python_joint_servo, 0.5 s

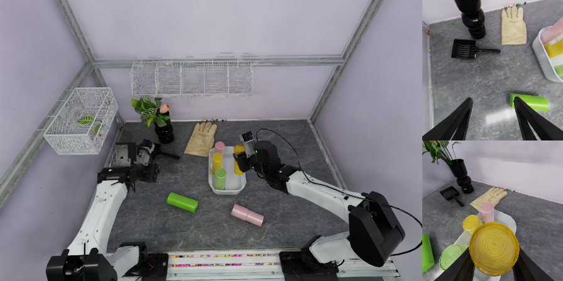R joints 34 82 50 3 4 5, 368 -74 195, 76 43 -49, 46 -89 -5, 44. L joints 1 65 53 -42 9 13, 305 288 184, 60 -13 -79, -24 -97 -3, 67. Camera -124 51 872, 64 -1 -77, -1 -100 0
right.servo_j([0.586, 1.437, 0.878, 0.044, 0.070, 0.093])
right.gripper.move(0.044)
left.servo_j([0.023, 1.127, 0.934, -0.728, 0.160, 0.228])
left.gripper.move(0.067)

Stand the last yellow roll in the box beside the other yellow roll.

right.servo_j([0.581, 1.627, 0.652, 0.767, 0.010, -0.005])
right.gripper.move(0.000)
left.gripper.move(0.069)
